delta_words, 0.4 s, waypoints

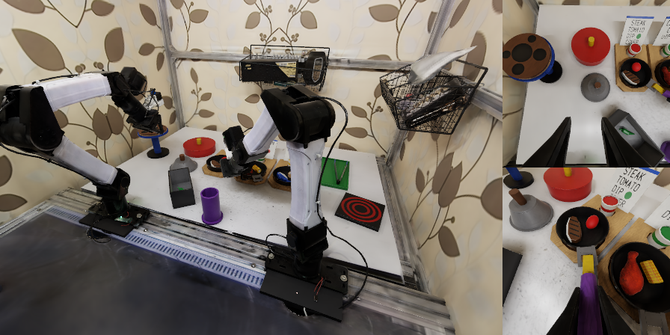R -76 472 751, -26 68 68, 93 -1 37, 22. L -362 334 820, 20 82 53, 94 0 -35, 44. Camera 533, 0 52 85, 100 0 0

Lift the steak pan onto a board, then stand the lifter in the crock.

R right 1 up 10 away 1 tipnear 13 ccw 4 tipright 5 close 22 L tipaway 0 open 1
